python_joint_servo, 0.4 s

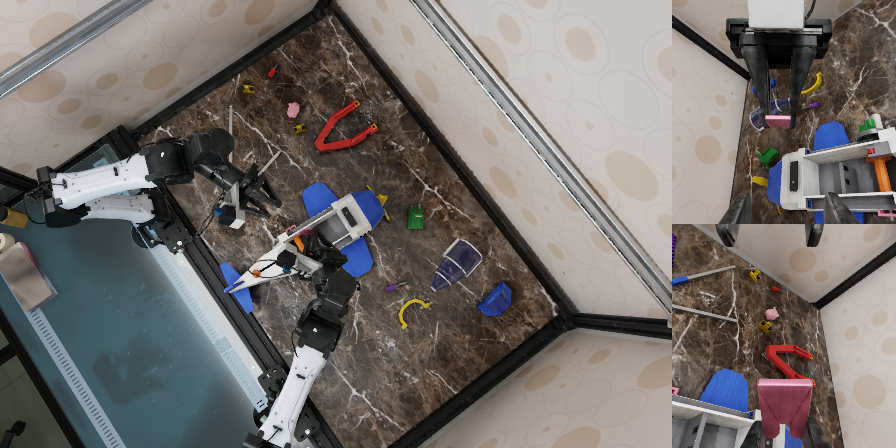R joints 31 79 59 -7 -36 -62, 302 -17 273, 32 87 -37, 77 -1 64, 22. L joints -20 65 62 -30 44 69, 260 86 315, 32 -86 -40, -76 2 -65, 40. Camera 262 -157 1346, 9 12 -99, 81 -59 0
right.servo_j([0.538, 1.378, 1.036, -0.121, -0.625, -1.077])
right.gripper.move(0.022)
left.servo_j([-0.350, 1.140, 1.084, -0.530, 0.768, 1.211])
left.gripper.move(0.040)

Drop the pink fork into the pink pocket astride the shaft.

right.servo_j([0.539, 1.378, 1.033, -0.115, -0.627, -1.079])
right.gripper.move(0.000)
left.servo_j([-0.427, 1.189, 1.046, -0.401, 0.707, 1.145])
